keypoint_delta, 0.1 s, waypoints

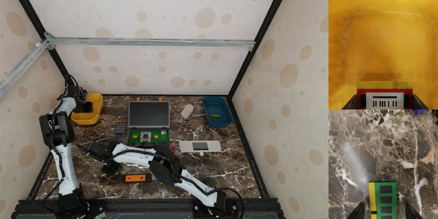R -250 857 311, -19 98 7, 36 0 93, 50. L -496 836 695, -4 88 47, 100 0 8, 59. Camera 875, 2 76 65, 100 -2 0

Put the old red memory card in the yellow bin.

R499510500497499495499499504 L501516497495503495506503497
